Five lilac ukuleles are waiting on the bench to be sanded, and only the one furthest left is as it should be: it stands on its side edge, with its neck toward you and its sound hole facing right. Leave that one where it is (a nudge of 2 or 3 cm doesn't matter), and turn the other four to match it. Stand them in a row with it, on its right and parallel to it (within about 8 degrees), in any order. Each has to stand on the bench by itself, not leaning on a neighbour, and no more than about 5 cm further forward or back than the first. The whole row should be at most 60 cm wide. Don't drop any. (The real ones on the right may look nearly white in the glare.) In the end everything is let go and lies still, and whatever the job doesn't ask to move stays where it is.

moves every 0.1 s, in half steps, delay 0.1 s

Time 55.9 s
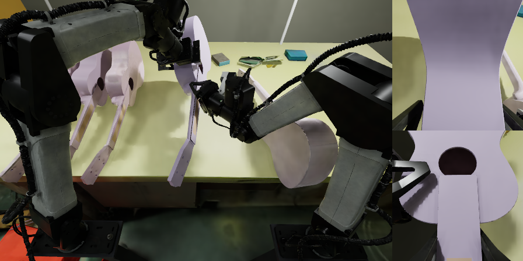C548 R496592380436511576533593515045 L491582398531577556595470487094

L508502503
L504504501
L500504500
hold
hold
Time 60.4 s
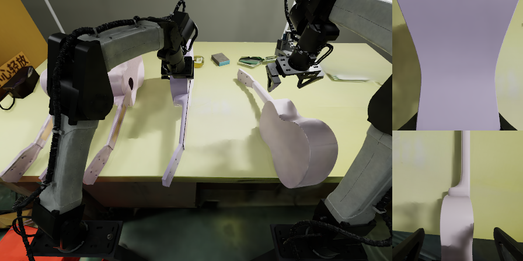C548 R567586372500598520599497515093 L484601405505586550600496496065

R505532441464502500500 L486472512508498509490
R505530441464502500500 L487476510508498509490
R504524445470502500500 L490484510507498508490
R504516452476502499500 L492494504
R502506461483502499500 L497498500
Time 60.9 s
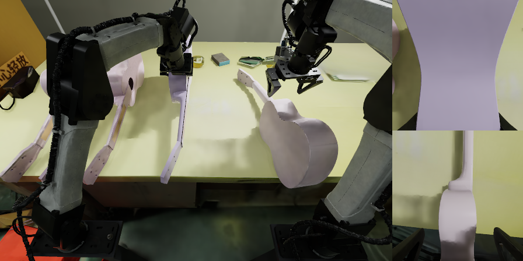C548 R567589369500599511599499515093 L482598406502584554600500497065

R502504468486502499500
R502504478490502500500
R500502487
R501502496
hold
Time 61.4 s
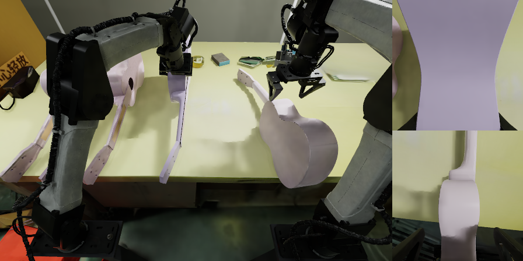C548 R567589364500600504599499515093 L482598406501584554600501497065

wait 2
R499518492491500495500 L504494508508500493490
R498536483481500493500 L506488515516498489490
R500566487472500491500 L507506513516498489490
R501590493469500491500 L507518508512500491490
R500588500476500494500 L505506506512500491490
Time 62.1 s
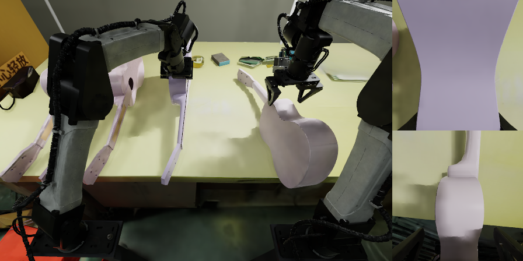C548 R567595363501600495599500514093 L482603407501584554600501497065

R499578504486498495500 L505490509513500493490
R500542503 L502486504510500493490
R500520500504498498500 L500480500506500495490
R501504506 L502494494502500497490
R501494511506500499500 L502510491498500499490
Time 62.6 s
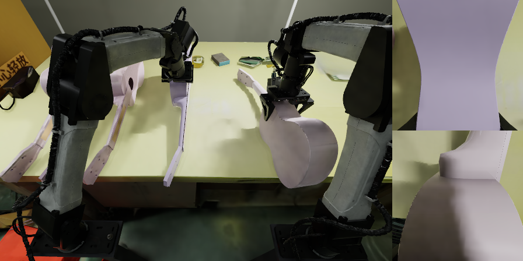C548 R568607360502598481599501514093 L482605408501583556600500497065

R501492516507498498500 L502508491
R501490516507498498500 L499508492
R501490516507498498460 L499508492498500499530
R501490516507498498460 L498508493498500499530
R499492514507498498460 L498508493498500499526
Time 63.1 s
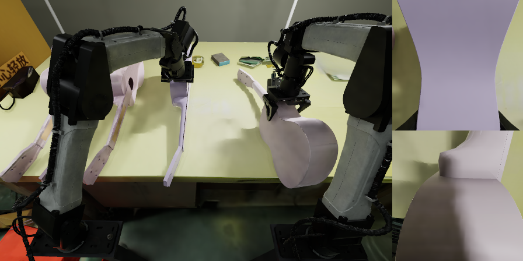C548 R568607360502598481599501514069 L483605408501583556600500497081

R499492514507498498460 L497512488
R500492513507498498460 L497514485
R500494510506498499460 L497512485494500501500
R501474496501498498490 L491492463490500503500
R502452481500498497490 L486476439486498505500
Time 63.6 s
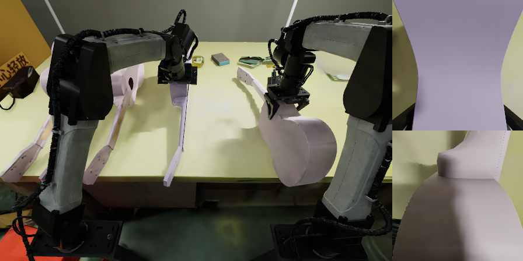C548 R568607361502599483599500514065 L482607408501583556600501498093

R497432475500496500490 L489450423485500503500
R494420462496496502490 L498430415484500501500
R477402487514486511490 L506414421490498490500
R460388519538476519490 L511408427493494480500
R444378520552464528490 L511420450492486461500
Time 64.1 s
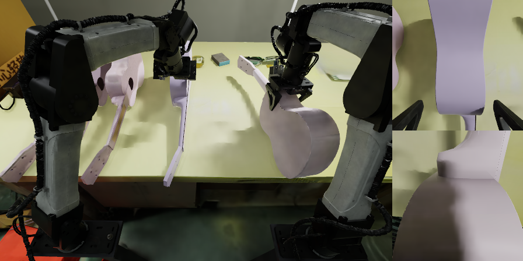C548 R567598365501599490599501515065 L482594398502584555600499497093

R432370513558456532490 L510436467490482447500
R425370515565448537490 L518456473482480435500
R421374520569442538490 L518466476476478426500
R415384528572434538490 L523462477471476420500
R409390536577428537490 L530452475469476413500
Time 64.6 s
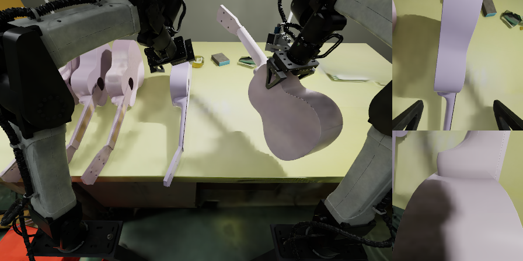C548 R557578367482597519591509540065 L483581394521581554595469510093

R404400539580422534490 L532440474467478409500
R401400543584418532490 L534434473464480406500
R401396540591418530490 L529432472458484407500
R399390536598418527490 L529434472457486409500
R400382529602418525490 L527436468453490411500
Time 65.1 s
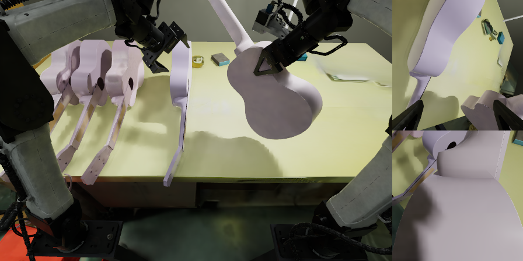C548 R544569373455582536567503574065 L485572391551572546565432534093

R400374524607418522490 L527434465452494415500
R406374523610422522490 L527430465450500418500
R414378520611424517490 L528430464449504422500
R421384514609430516490 L525434461449508428500
R424384510610432514490 L522438459447510434500
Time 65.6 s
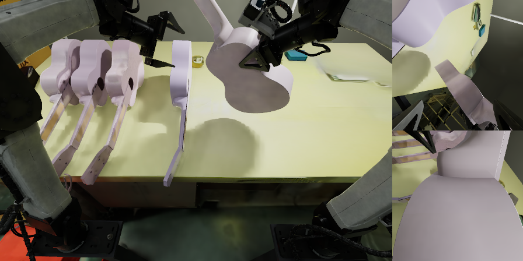C548 R531562377432560542533474591065 L487564387577554534528424558093

R434394504600442514490 L517442462454512445500
R441400498590450514490 L511446466463512453500
R456444494560464511490 L505466474471510465500
R469486491534474506490 L500482480477508477500
R477486490525480504490 L499486484485508483500
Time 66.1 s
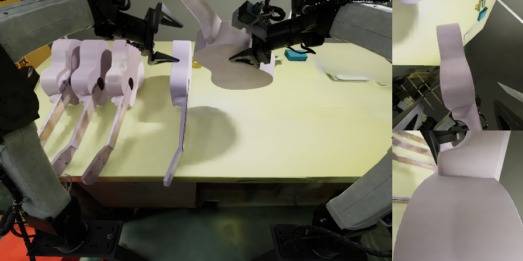C548 R523559379421545541513447584065 L488558384589540523510434574093

R481476495525484507490 L500486487490508487500
R481468495524486508490 L500488487491508488500
R481468495524486508490 L501488488493508490500
R481466495524486508490 L501490488495506491500
R481464495524486508490 L500490490495506491500
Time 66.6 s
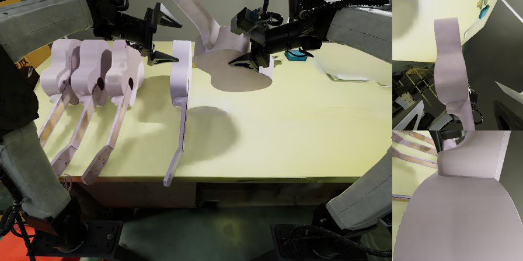C548 R523561379421546539511447584065 L488557383590538522509436576093

R483462499524488508490 L500492490496506492500
R486460502524490508490 L501494493496504495500
R491462505522494507490 L502498494
R495468506519498505490
R499474504513500503490
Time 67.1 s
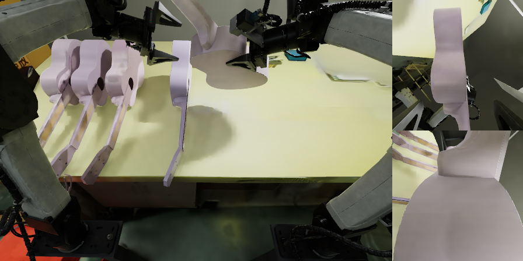C548 R521560378417542537508443582065 L488556382592535519508437578093

R502478501509500502490
R503482500
R504486498
R504488498
R503490500
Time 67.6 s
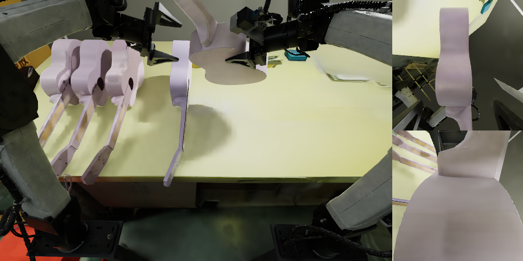C548 R520558378416539538508440579065 L488556382592535519508438578093

R502494501
hold
R502498504
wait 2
L520504503503498502500
L539510508508494503500
L554530512504494505500
